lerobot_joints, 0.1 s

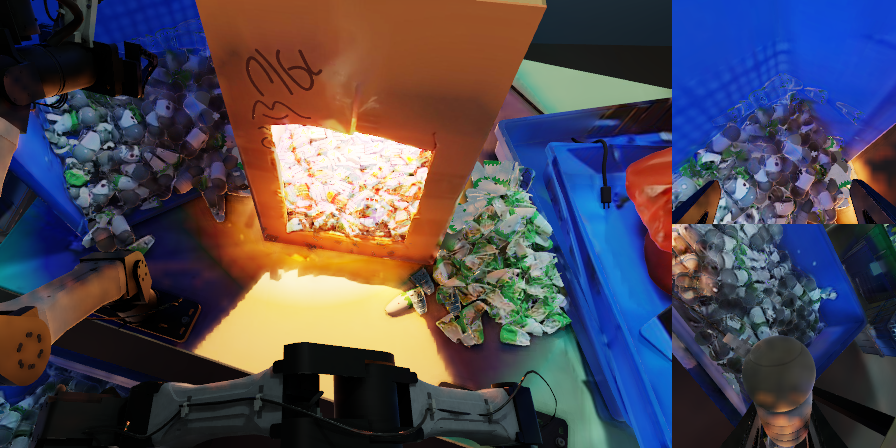R joints 109 140 107 -17 0 -44, -200 270 386, -21 60 -77, 50 75 44, 31. L joints 20 50 65 -47 14 11, 270 361 687, 86 4 -51, 3 -100 -2, 92. Camera -131 -88 1107, 47 15 -87, 30 -95 0
{"right_j1.pos": 108.8, "right_j2.pos": 140.0, "right_j3.pos": 106.8, "right_j4.pos": -17.4, "right_j5.pos": -0.4, "right_j6.pos": -44.2, "right_grip.pos": 33, "left_j1.pos": 19.5, "left_j2.pos": 50.1, "left_j3.pos": 65.2, "left_j4.pos": -47.2, "left_j5.pos": 14.5, "left_j6.pos": 10.5, "left_grip.pos": 100}

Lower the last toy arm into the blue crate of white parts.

{"right_j1.pos": 109.1, "right_j2.pos": 158.2, "right_j3.pos": 123.3, "right_j4.pos": -10.7, "right_j5.pos": -2.3, "right_j6.pos": -27.5, "right_grip.pos": 17, "left_j1.pos": 19.5, "left_j2.pos": 50.1, "left_j3.pos": 65.2, "left_j4.pos": -47.2, "left_j5.pos": 14.5, "left_j6.pos": 10.5, "left_grip.pos": 100}
